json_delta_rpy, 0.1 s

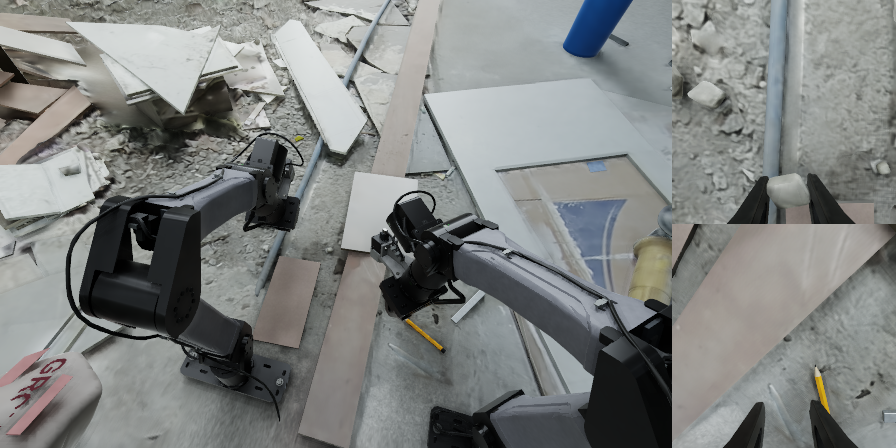R 172 -37 74, 0 20 -98, 71 -69 -14, 35. L 311 243 62, 40 0 -92, 7 -100 3, 29. Camera -128 -5 709, 57 16 -80, 27 -96 -1

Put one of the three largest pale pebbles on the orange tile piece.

{"right": {"position": {"x": 0.0, "y": -5.0, "z": -0.3}, "rotation": {"roll": -0.8, "pitch": -0.4, "yaw": 2.3}, "grip": 0.37}, "left": {"position": {"x": -10.5, "y": -10.7, "z": -0.6}, "rotation": {"roll": 0.0, "pitch": -0.1, "yaw": -0.4}, "grip": 0.05}}
